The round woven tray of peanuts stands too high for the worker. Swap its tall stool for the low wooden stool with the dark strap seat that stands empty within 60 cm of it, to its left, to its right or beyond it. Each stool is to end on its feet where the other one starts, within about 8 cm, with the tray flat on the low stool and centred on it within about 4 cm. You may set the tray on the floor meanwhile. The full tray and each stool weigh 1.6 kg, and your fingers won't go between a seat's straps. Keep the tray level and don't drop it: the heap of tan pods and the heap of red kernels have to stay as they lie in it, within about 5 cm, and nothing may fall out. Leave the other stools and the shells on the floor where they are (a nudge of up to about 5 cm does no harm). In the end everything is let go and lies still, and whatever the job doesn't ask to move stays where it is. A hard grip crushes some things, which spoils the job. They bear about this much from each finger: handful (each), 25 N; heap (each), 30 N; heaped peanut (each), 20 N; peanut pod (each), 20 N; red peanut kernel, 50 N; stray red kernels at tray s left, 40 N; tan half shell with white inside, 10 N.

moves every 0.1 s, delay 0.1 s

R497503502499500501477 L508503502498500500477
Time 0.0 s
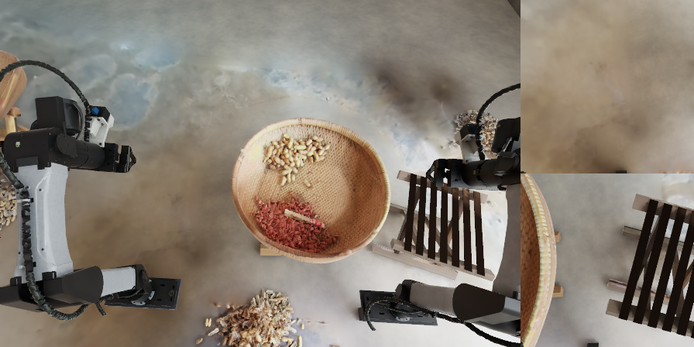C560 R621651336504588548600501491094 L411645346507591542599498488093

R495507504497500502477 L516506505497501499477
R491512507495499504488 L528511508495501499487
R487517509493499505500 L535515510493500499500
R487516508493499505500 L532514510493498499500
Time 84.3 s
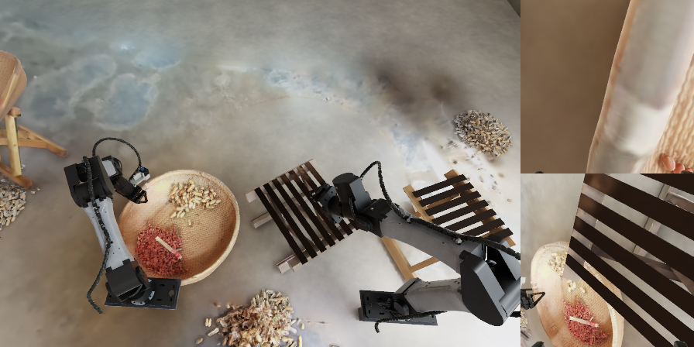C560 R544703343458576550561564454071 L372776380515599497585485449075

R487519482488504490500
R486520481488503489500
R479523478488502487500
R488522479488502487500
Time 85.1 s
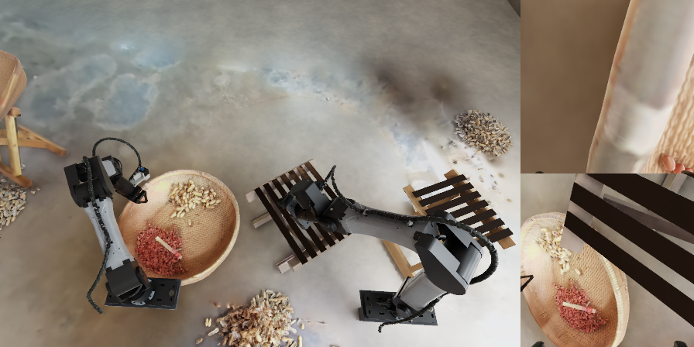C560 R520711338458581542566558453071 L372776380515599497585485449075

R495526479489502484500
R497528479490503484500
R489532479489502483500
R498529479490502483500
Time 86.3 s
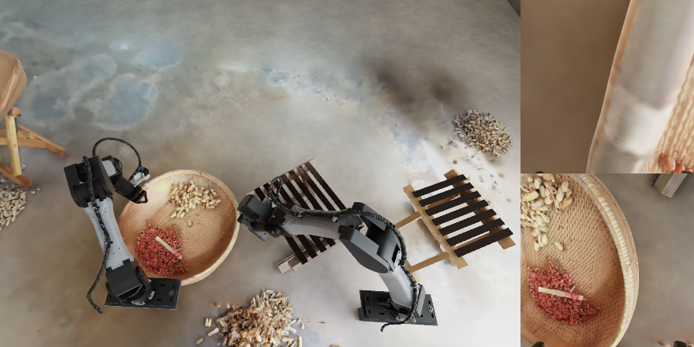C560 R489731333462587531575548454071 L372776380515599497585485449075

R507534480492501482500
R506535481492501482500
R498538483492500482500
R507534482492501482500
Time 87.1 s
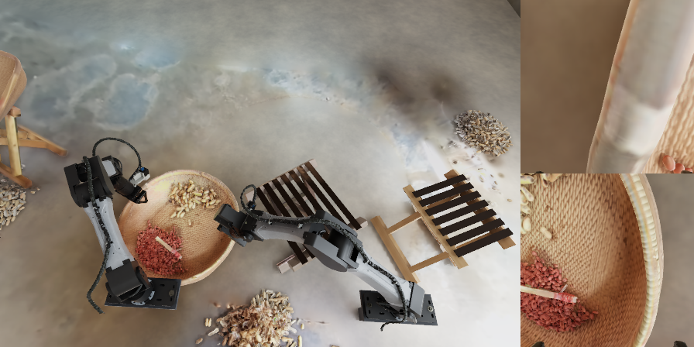C560 R472747331464589526578544457071 L372776380515599497585485449075

R515537479491499482500
R517532480492500483500
R521525482492500483500
R523522482493500483500
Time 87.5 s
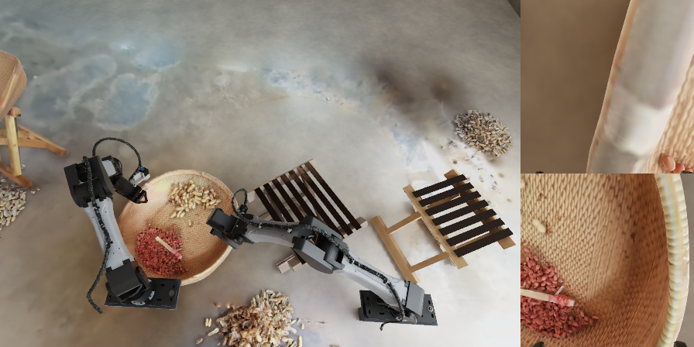C560 R467755330464590524580543458071 L372776380515599497585485449075

R523520483493500483500
R523521483493500484500
R525522482493500483500
R528521481493500483500
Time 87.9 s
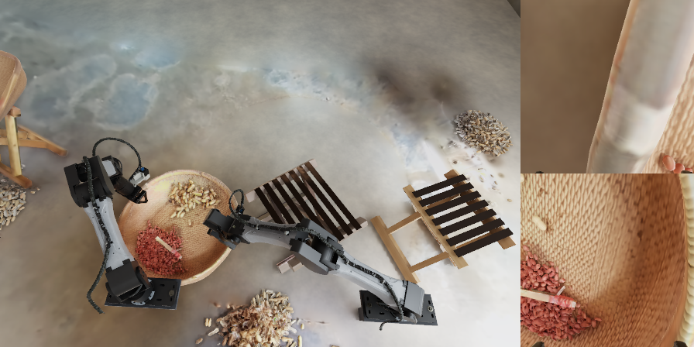C560 R464757330464590523580543458071 L372776380515599497585485449075

R527520482494500483500
R527519482494500483500
R525519483494500484500
R528518483494500484500
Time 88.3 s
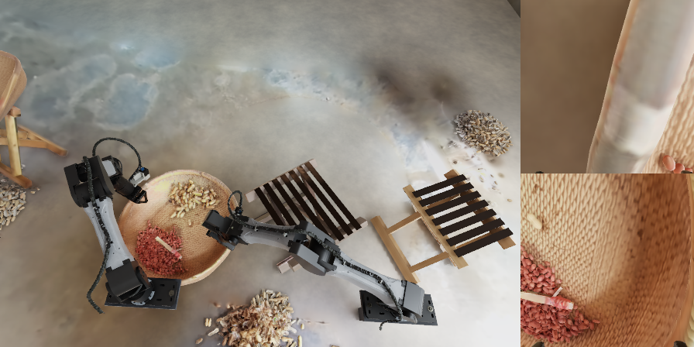C560 R462759330463590522580543458071 L372776380515599497585485449075

R530516482494500483500
R531514483494500483500
R530513483494500483500
R531513483494500483500
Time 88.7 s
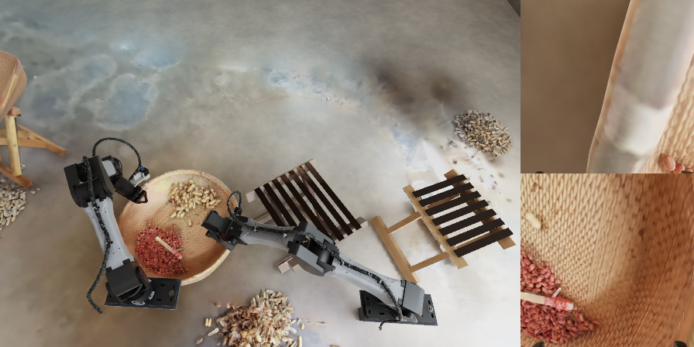C560 R462760330464591522580542458071 L372776380515599497585485449075

R531514483494500484500
R531514484494501484500
R529513486495501485500
R528511489495501486500
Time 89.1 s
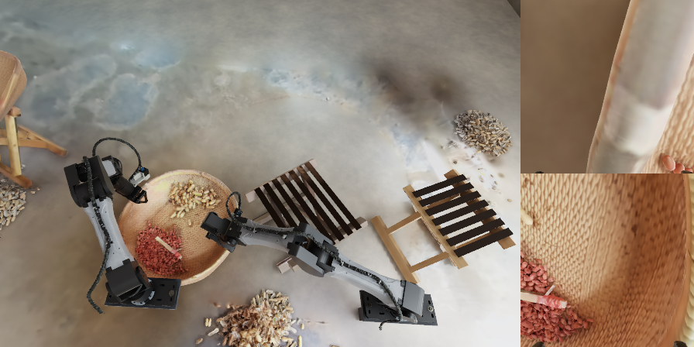C560 R464761328467592520583538458071 L372776380515599497585485449075

R525509492496501488500
R521506495497502491500
R515504497498501493500
R512503498498501495500
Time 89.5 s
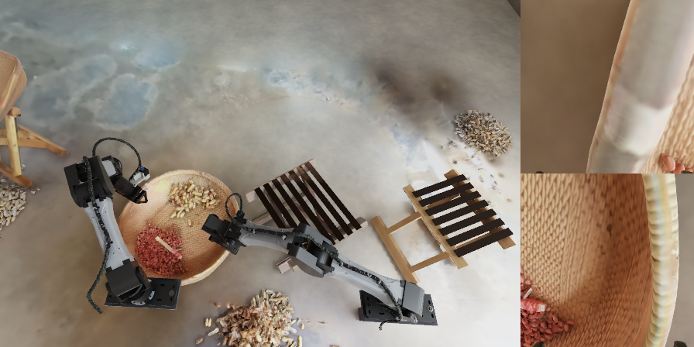C560 R468763326474595518585531457071 L372776380515599497585485449075

R508502498499501496500
R504501500
hold
R499499501
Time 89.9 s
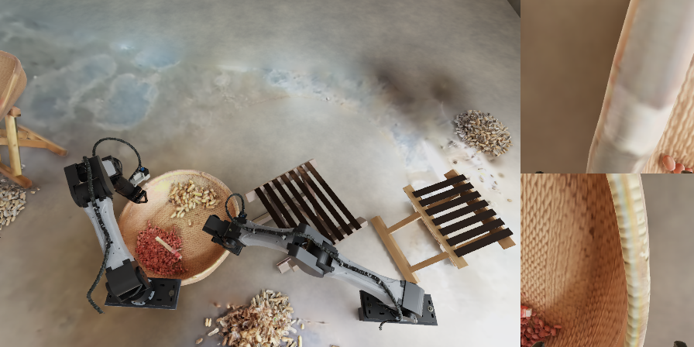C560 R470764325478596517586527456071 L372776380515599497585485449075

R498499501
R498499501
R498499501
R498499501
R498499501
R498499501
R498499501
R498499501
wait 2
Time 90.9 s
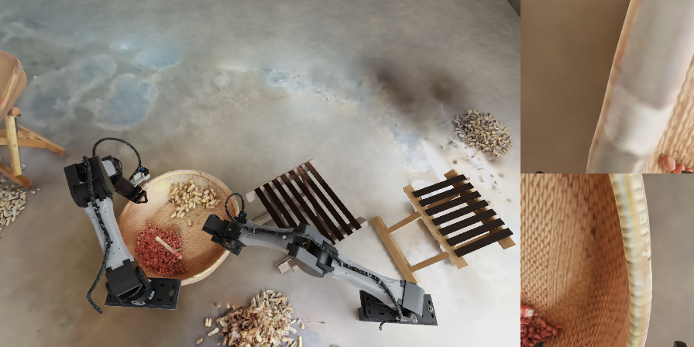C560 R470763326477596517586528456071 L372776380515599497585485449075

hold
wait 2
R501516500 L499498500500500500495
R502530500 L499497500500500500495
R503540500 L499497500
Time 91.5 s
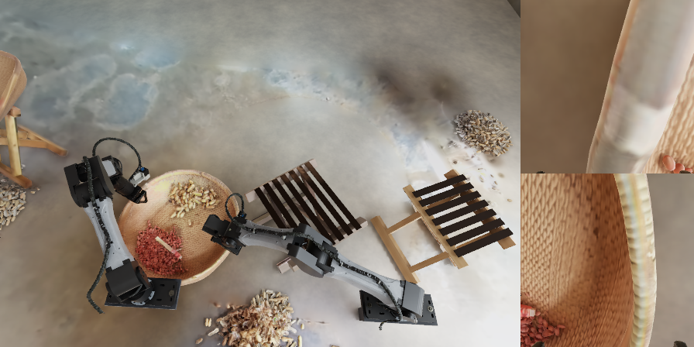C560 R469766326476596518585529457071 L372776380515599497585485449071

R505543499 L499496500
R502531500 L499495500
R498518502 L499495500
R495505503 L499495500
